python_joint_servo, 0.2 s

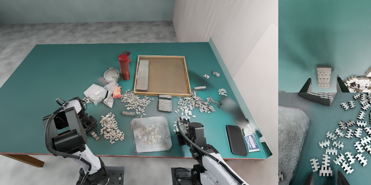R joints 9 49 8 -6 -5 -4, 233 -178 26, 67 19 -72, 27 -96 -1, 31. L joints 26 99 58 -59 4 -23, 226 325 24, -12 -14 -98, 75 -66 0, 33. Camera -96 21 809, 62 4 -78, 2 -100 -3
right.servo_j([0.160, 0.852, 0.146, -0.107, -0.080, -0.070])
right.gripper.move(0.031)
left.servo_j([0.445, 1.735, 1.020, -1.034, 0.077, -0.402])
left.gripper.move(0.033)

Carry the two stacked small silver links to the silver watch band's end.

right.servo_j([0.156, 0.888, 0.127, -0.058, -0.085, -0.089])
right.gripper.move(0.030)
left.servo_j([0.447, 1.744, 1.010, -1.016, 0.078, -0.390])
left.gripper.move(0.032)
